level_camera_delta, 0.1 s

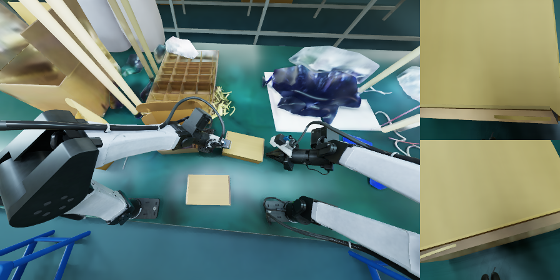R 259 513 147, -64 72 27, 49 11 87, 0. L 34 521 204, 64 76 8, -23 29 -93, 0. Camera 554, -1 92 40, 100 1 0

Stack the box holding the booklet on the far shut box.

R494501502500500500501 L506501499500500500500
